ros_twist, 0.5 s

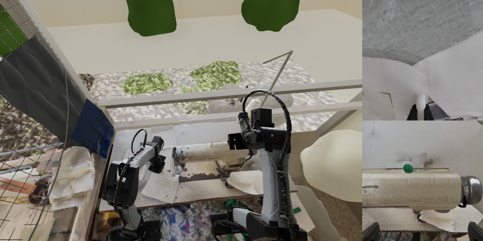R 274 -270 323, 48 0 -88, 0 -100 0, 93. L 291 120 35, -8 -12 -99, 90 -44 -2, 8. Camera -49 1 902, 63 -3 -78, -8 -100 -3

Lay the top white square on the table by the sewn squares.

right_twist: {linear: {x: 0.000, y: 0.000, z: 0.000}, angular: {x: 0.00, y: 0.00, z: 0.00}}
right_gripper: {position: 0.093}
left_twist: {linear: {x: 0.014, y: -0.017, z: -0.014}, angular: {x: 0.01, y: 0.00, z: 0.10}}
left_gripper: {position: 0.000}
